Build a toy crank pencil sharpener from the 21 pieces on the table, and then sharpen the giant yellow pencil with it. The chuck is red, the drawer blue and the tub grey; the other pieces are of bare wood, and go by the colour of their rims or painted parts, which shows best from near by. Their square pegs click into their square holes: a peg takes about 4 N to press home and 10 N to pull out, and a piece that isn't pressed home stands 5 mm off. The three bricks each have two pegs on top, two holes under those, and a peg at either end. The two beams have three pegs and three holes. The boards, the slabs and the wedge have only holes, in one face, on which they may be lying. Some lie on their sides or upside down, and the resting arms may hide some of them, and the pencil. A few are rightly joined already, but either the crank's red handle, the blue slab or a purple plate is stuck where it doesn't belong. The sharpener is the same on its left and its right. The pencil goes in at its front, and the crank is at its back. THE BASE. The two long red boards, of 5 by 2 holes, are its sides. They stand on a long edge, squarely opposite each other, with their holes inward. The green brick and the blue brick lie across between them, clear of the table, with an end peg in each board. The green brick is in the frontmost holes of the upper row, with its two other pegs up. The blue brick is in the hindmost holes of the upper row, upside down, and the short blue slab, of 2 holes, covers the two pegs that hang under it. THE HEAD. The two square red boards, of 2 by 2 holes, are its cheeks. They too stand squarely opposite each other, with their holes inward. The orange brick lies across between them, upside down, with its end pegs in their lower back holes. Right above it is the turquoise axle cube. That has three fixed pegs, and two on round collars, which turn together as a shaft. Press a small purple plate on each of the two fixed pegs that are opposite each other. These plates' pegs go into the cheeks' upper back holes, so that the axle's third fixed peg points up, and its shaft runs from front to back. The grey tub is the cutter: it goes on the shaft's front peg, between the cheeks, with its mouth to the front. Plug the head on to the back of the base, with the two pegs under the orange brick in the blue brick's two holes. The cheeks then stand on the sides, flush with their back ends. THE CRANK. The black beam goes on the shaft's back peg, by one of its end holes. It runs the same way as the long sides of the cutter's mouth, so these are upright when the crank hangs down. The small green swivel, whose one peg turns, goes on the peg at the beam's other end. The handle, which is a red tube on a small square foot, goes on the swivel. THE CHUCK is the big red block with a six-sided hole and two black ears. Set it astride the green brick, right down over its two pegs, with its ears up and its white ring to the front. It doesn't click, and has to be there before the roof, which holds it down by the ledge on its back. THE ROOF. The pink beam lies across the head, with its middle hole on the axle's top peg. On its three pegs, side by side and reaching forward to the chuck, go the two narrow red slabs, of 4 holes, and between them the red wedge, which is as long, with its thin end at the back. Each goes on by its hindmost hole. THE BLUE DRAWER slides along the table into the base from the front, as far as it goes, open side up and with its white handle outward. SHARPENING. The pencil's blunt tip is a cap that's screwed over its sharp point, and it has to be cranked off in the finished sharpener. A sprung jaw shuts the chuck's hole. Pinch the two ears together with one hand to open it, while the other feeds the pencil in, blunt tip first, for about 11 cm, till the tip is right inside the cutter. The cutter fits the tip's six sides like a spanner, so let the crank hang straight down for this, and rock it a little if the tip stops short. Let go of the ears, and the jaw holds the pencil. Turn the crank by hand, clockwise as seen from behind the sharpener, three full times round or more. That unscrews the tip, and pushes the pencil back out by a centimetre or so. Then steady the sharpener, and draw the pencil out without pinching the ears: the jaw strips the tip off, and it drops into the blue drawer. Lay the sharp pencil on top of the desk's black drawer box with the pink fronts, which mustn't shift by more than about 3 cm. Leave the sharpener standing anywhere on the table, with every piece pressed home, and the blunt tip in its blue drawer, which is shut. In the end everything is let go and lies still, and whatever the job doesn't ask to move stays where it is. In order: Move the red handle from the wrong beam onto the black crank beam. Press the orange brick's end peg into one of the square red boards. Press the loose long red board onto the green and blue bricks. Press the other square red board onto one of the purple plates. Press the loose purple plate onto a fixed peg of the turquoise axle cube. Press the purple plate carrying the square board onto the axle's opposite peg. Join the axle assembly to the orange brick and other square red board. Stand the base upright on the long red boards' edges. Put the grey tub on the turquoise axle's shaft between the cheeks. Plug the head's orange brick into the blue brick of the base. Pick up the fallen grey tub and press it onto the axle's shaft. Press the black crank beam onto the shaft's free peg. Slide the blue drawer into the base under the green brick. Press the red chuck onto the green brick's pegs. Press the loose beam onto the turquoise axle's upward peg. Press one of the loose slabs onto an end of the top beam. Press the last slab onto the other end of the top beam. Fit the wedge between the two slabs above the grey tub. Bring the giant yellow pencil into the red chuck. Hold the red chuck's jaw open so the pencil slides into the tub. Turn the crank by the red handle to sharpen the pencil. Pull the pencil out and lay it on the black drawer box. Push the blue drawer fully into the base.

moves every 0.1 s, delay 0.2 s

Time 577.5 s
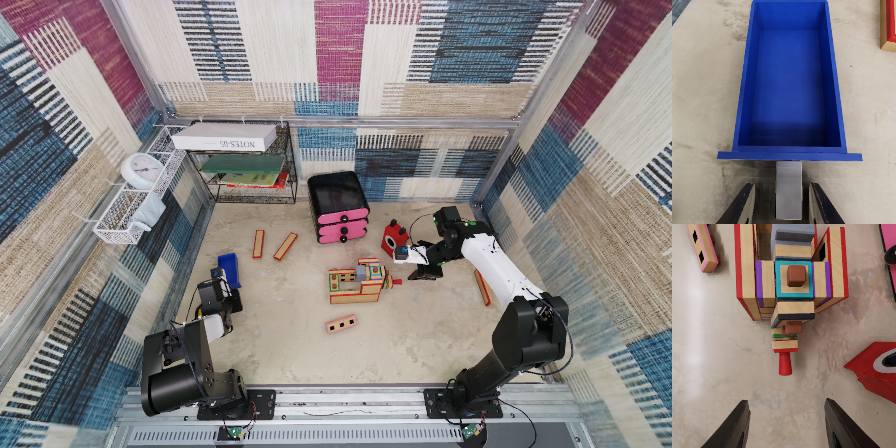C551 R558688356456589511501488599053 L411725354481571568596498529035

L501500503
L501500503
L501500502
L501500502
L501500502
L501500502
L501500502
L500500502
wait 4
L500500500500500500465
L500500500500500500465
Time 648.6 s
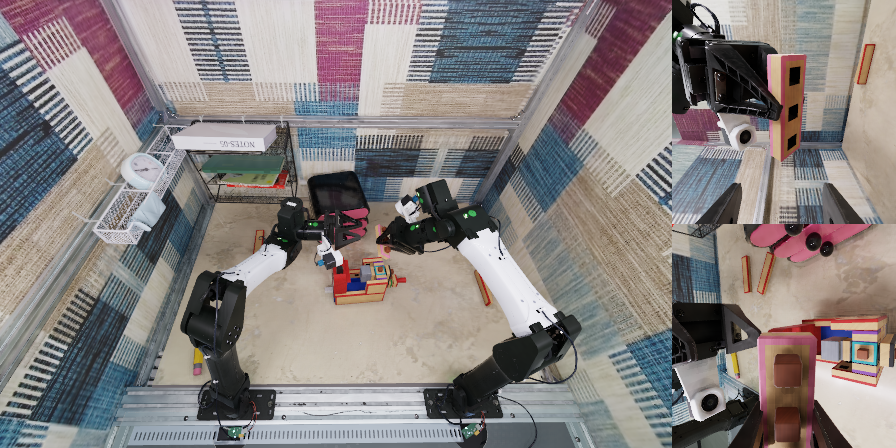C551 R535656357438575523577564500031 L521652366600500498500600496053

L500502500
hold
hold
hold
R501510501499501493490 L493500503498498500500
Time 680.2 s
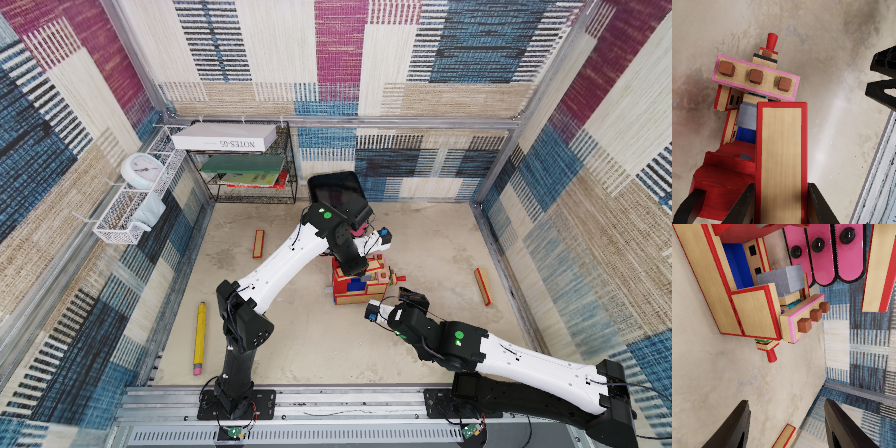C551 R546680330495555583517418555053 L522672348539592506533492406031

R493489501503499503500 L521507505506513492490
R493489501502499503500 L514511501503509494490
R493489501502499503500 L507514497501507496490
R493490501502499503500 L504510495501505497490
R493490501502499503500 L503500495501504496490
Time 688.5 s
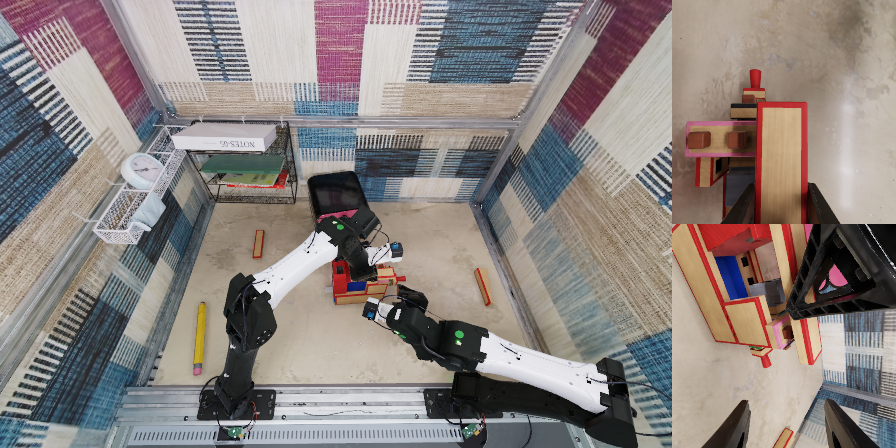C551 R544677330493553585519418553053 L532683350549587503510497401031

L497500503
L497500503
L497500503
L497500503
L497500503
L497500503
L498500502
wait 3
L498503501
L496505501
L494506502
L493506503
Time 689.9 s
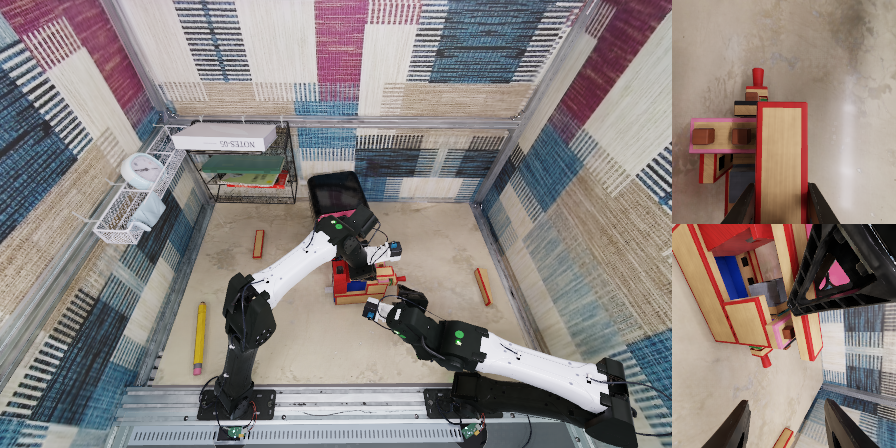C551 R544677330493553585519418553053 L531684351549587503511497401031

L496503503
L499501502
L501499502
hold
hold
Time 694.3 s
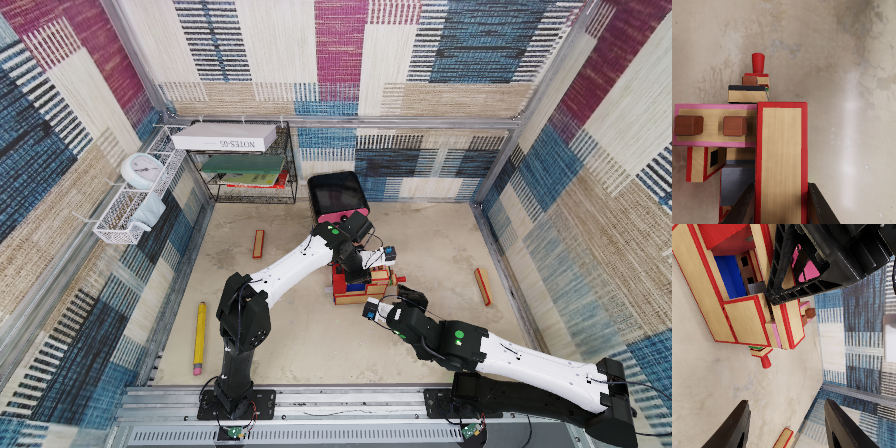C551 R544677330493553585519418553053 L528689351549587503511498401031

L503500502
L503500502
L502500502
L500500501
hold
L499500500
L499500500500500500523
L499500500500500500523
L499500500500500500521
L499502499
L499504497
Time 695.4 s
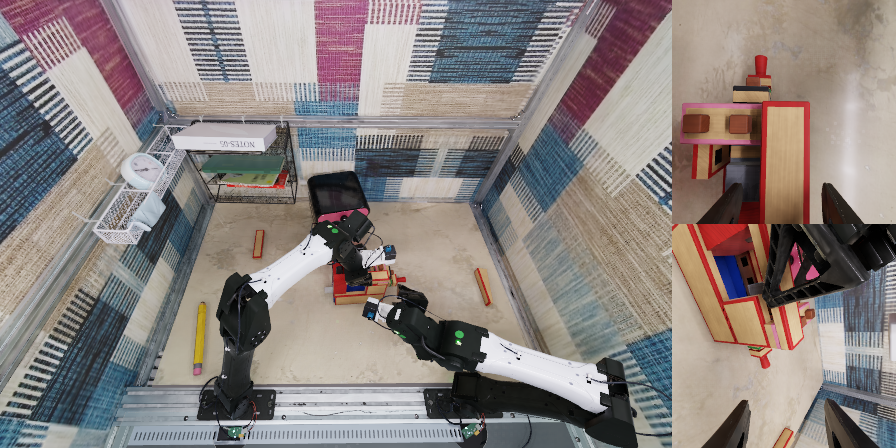C551 R544677330493553585519418553053 L528688352549587504511498401052

L499504497
L499504497
L499504497
L494494497
L489485497
L480471503499497501500
L472460509500494501500
L461459525500485501500
L452464537499477502500
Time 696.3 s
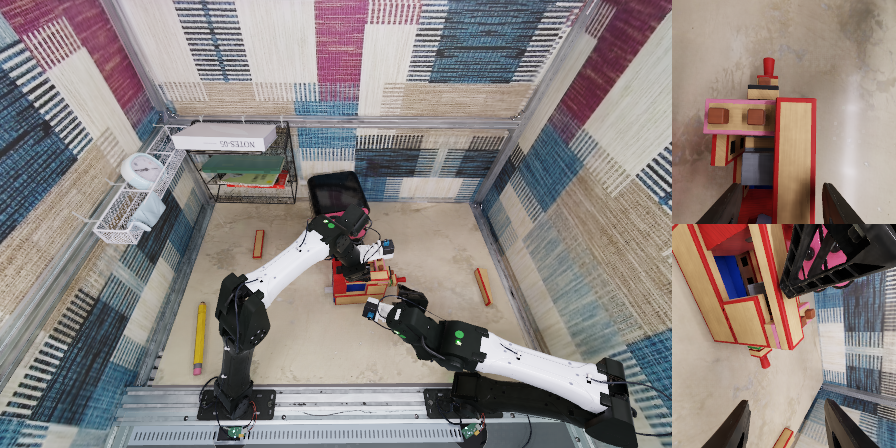C551 R544677330493553585519418553053 L526682354550586506514499401053

L441481545498469503500
L435498550496464504500
L431516549494462504500
L429517549496461503500
L427517547498460501500
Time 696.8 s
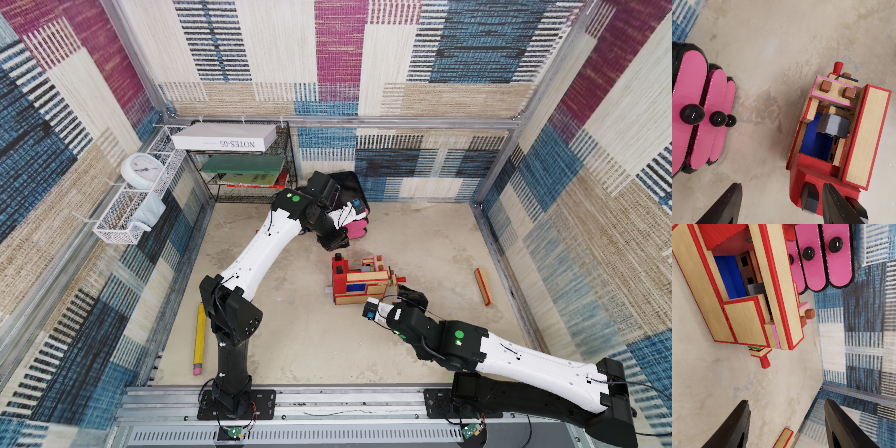C551 R544677330493553585519418553053 L506666373548584526545502411053

L425516545501460501500
L422513540503460500500
L420507538506460499500
L420509534508461498500
L420514532509461498500
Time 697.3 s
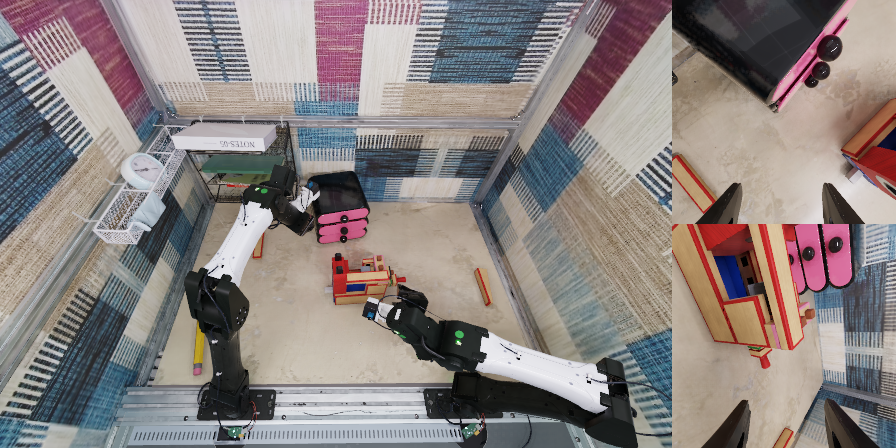C551 R544677330493553585519418553053 L479673390533586540579499439053

L424529528508464499500
L429539526509466499500
L440554519509471500500
L450563514509476500500
L460562508509480501500
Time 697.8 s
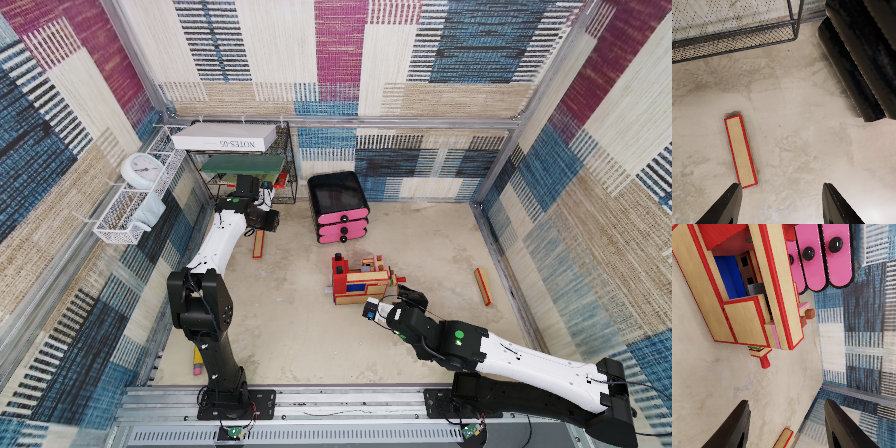C551 R544677330493553585519418553053 L445686400511583554599497484053

L464558506510483501500
L472549510510486502500
L478544512508489503500
L485534518506492503500
L489529517503494503500
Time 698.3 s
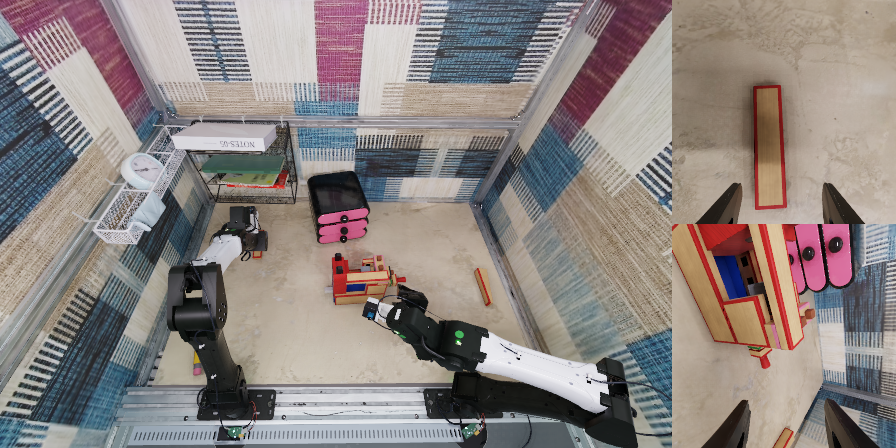C551 R544677330493553585519418553053 L432710398502582558600495503053

L490521511502495503500
L491514506501495503500
L492508504501496503500
L492507503500496503500
L494504503501497502500
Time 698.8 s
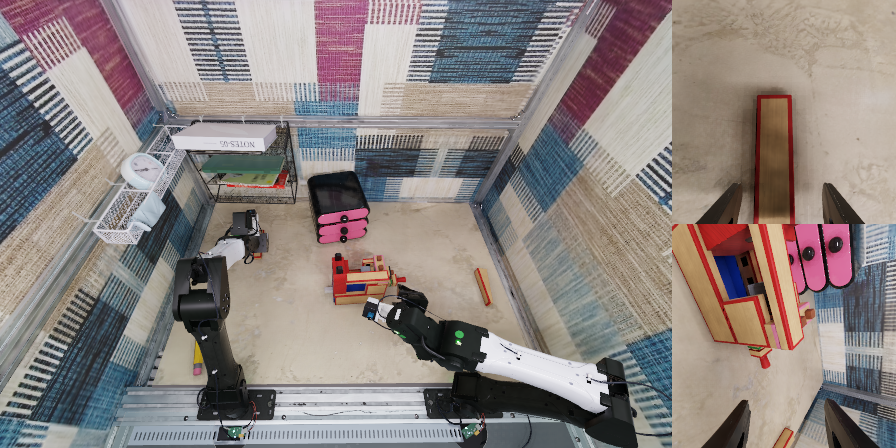C551 R544677330493553585519418553053 L430717403499579562600496507053

L495499504502498502500
L496500503502498502500
L495500503502497502500
L495501503501497502500
L495501502501497502500
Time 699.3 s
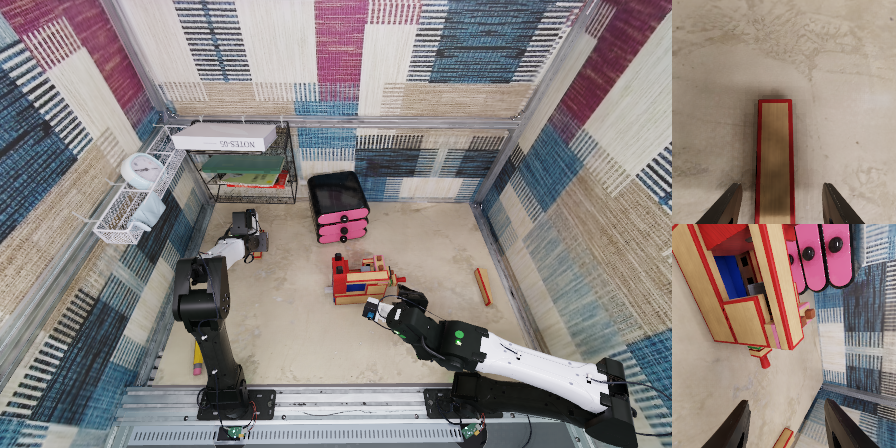C551 R544677330493553585519418553053 L430717404499578563600496507053

L495501502501497502500
L495502502501497502500
L495502502501497502500
L495502502501497502500
L495502501501497502500
L495502501501497502500
L496502501
L496503500
L496503500
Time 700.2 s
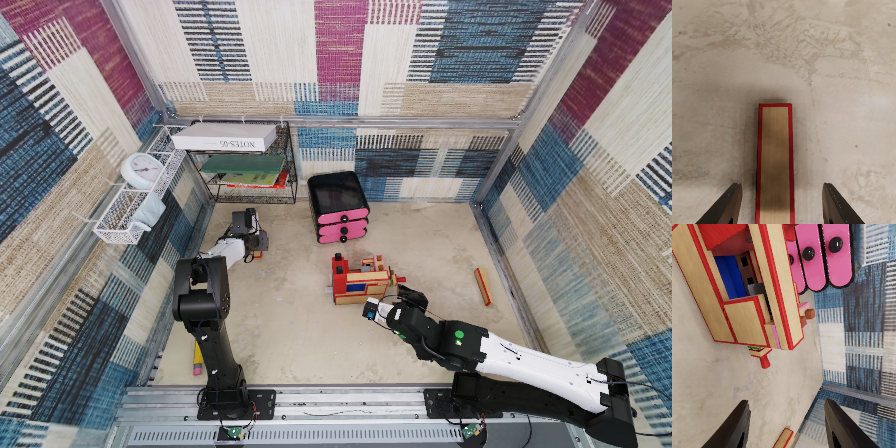C551 R544677330493553585519418553053 L430716404499577563600495507053

L494508506499498502500
L492512512499497502500
L491518516499497502500
L492527513498497502500
L493529509497498502500
L494525509498498502500
L494518509499498502500
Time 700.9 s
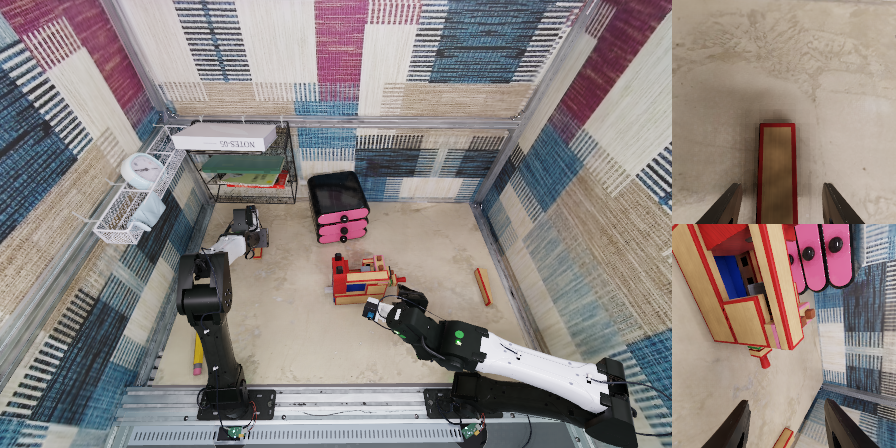C551 R544677330493553585519418553053 L429719409499577564600495507053

L494514508500498502500
L494512505
L495512502499498502500
L495511501499498502500
L495511500499498502500
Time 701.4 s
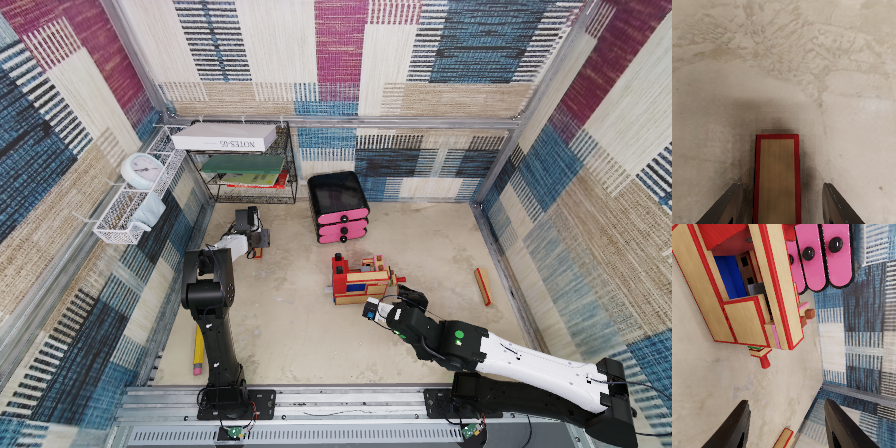C551 R544677330493553585519418553053 L429722412499577564600495507053

L495511500499498502500
L495511500499498502500
L495511500498498502500
L495512499498498502500
L496512499498498502500
L496513498498498502500
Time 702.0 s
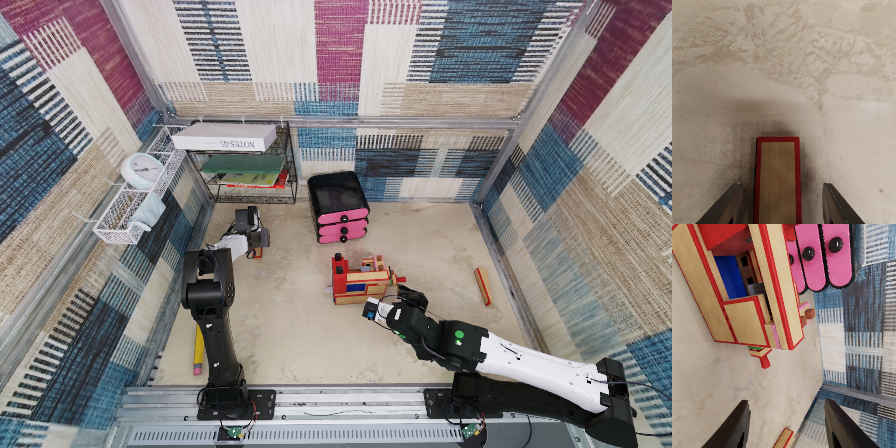C551 R544677330493553585519418553053 L429722413499576564600495507053

L496513498498498502500
L496513498498498502500
L496513498498498502500
L496512498498498502500
L497511498
L498508498
L499505498
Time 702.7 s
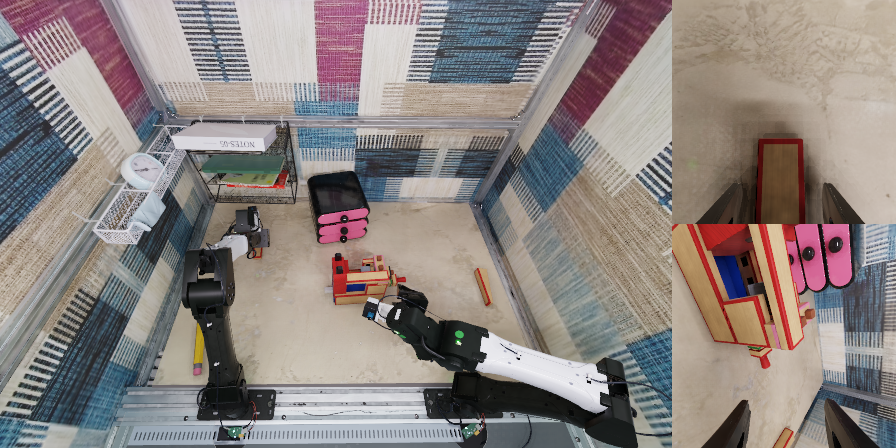C551 R544677330493553585519418553053 L428723413497577564600496508053

L500504498
L500504499
L500504498
L500504498
L500504498
L500505498
L500504498
L500505498
L500504498
L500505498
L500505498
L500502498
L500499498
L500499498499500500460
L500500498499500500460
L501500498499500500465
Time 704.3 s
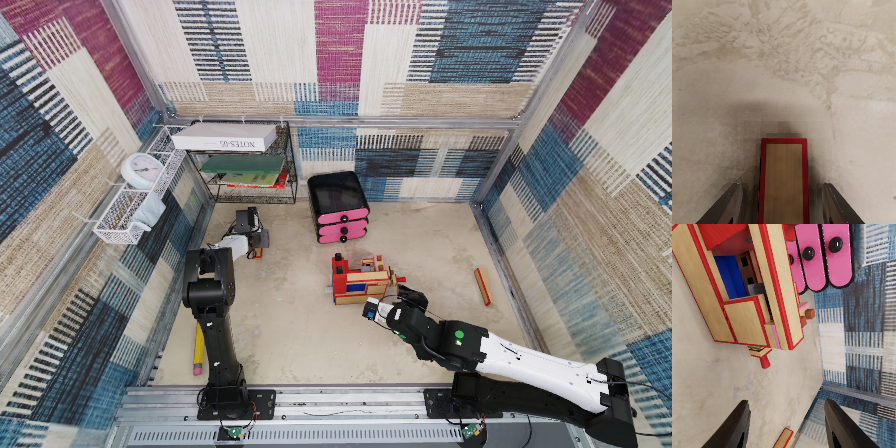C551 R544677330493553585519418553053 L428724413496577564600497509044

L500500498499500500470
L500500498499500500470
L500500498499500500470
L500500498
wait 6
R496489505496498501500 L500490500
R492477510491496502500 L500480501
R487474518484492506500 L500460503
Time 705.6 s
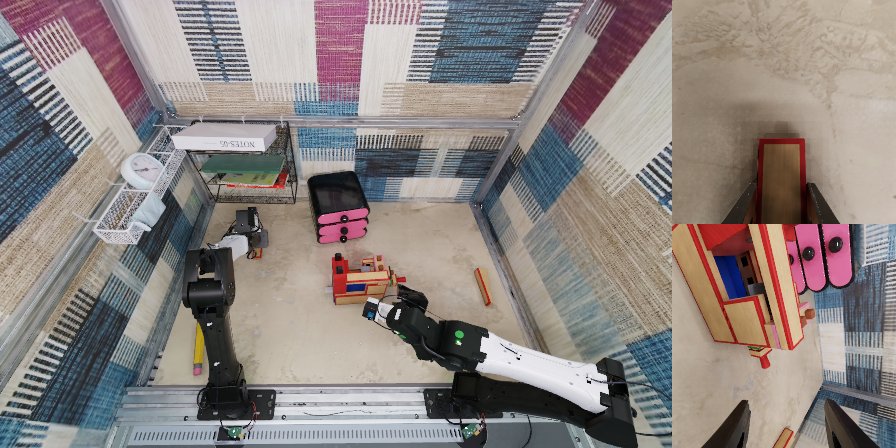C551 R544677330493553584519418554053 L428724412497577563600497509031

R484481522479488509500 L500442504
R484502521477482511500 L504420502505504501490
R481517518477478513500 L508407498508508502490
R482520517481474517500 L517405490511517504490
R480512519486473523500 L525409486514526506490
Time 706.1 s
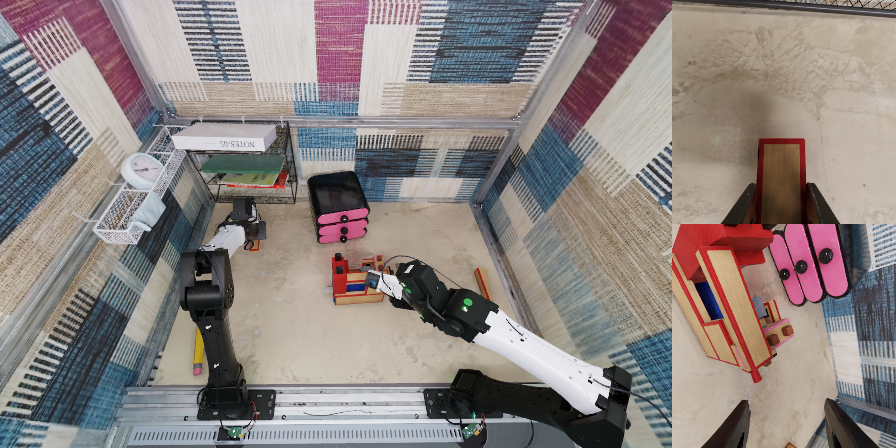C551 R543669342483566573526431568053 L427710414497578562600498508031

R483501521493473527500 L540422479514531506490
R486497521497472529500 L551430476514534505490
R494496519503471530500 L564444470508532500490
R502494518507471530500 L575458464503529496490
R510502513513472530500 L580470457496525492490
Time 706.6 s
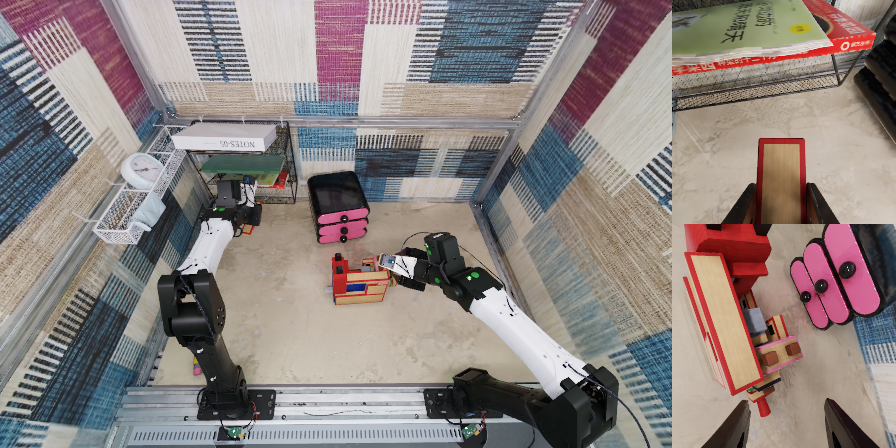C551 R546674354454568557527450582053 L436677408510567574598504483031

R515507510517473529500 L578473453493521490490
R513515500517476525500 L572472447490517489490
R509515495517479520500 L568471444488514487490
R502507490517483515500 L564472437485511487490
R501502490515487511500 L560475433482510487490
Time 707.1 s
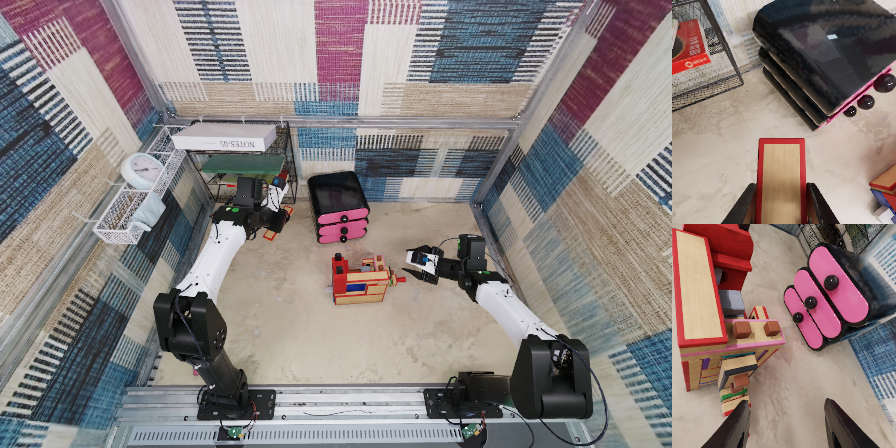C551 R557682361428547551528452583053 L462669394533570564591496458031

R499496491511490508500 L554478427479509488490
R499495493508493505500 L550479424478508489490
R498497494504494504500 L546480421478509492490
R499500493502496503500 L545480419478511494490
R499502493500496503500 L551484428482520497490
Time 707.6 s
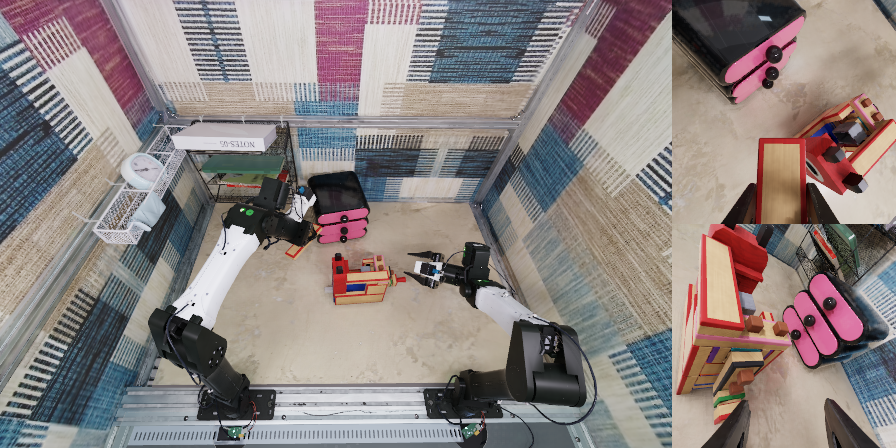C551 R558685360418531548524443578053 L486661368549578540582475448031

R500503493499497502500 L557489437486528498490
R500504493499497502500 L561506475496534500490
R500504494499497502500 L562525508505538501490
R500504494499497502500 L557538533513538501490
R500504494498497503500 L553540543519538498490
